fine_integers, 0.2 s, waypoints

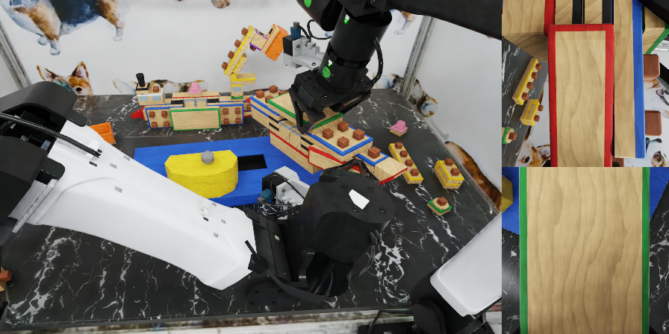R 284 -172 208, 28 11 -95, 49 -87 4, 64. L 175 -204 182, 88 -46 -10, 12 2 99, 32. Camera -158 -35 505, 74 -4 -67, -6 -100 0
28352,-17180,20832,-29640,-7859,-4694,6385,17544,-20440,18190,14474,9461,7615,3197

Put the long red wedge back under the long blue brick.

26872,-14960,20731,-28616,-7423,-3813,2354,17529,-22369,19087,14397,9036,6746,0
